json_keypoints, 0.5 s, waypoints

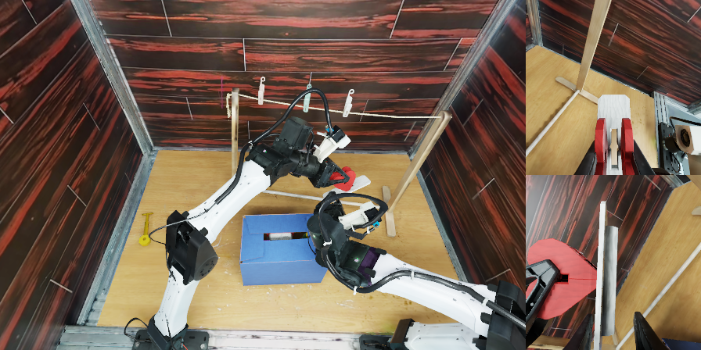R 318 -130 266, 95 -24 -18, -27 -43 -86, 40. L 356 -143 325, 4 -91 -41, -90 -21 38, 27. Camera -101 53 893, 63 2 -78, 3 -100 0
{"right": {"points": [203.3, -101.1, 287.4, 325.9, -117.2, 291.4, 309.6, -142.7, 239.9]}, "left": {"points": [352.1, -33.3, 374.6, 335.2, -147.5, 334.4, 377.5, -137.8, 316.4]}}

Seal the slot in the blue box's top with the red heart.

{"right": {"points": [171.9, -109.6, 314.1, 293.2, -133.5, 320.2, 275.9, -158.2, 267.8]}, "left": {"points": [350.9, 5.0, 369.6, 337.7, -103.4, 316.6, 372.1, -96.2, 306.0]}}
